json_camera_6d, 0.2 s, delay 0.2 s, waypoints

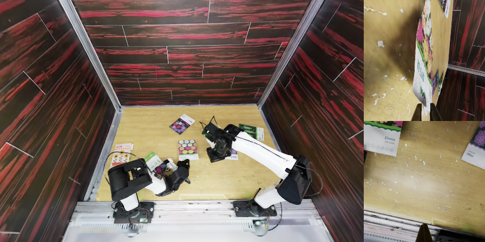R 169 195 768, -4 59 81, 96 -20 19, 0. L 32 237 875, 39 -40 83, 13 -87 -48, 11. Camera 892, -2 -63 -78
{"right": {"position": [0.169, 0.195, 0.768], "rotation": [-0.277, -0.781, 0.559, 0.960, -0.201, 0.194], "gripper": 0.000}, "left": {"position": [0.032, 0.237, 0.875], "rotation": [-0.912, -0.292, 0.288, 0.128, -0.870, -0.477], "gripper": 0.011}}

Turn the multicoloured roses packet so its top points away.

{"right": {"position": [0.169, 0.194, 0.768], "rotation": [-0.276, -0.785, 0.554, 0.960, -0.197, 0.199], "gripper": 0.000}, "left": {"position": [0.016, 0.250, 0.868], "rotation": [-0.921, -0.241, 0.305, 0.090, -0.895, -0.436], "gripper": 0.025}}
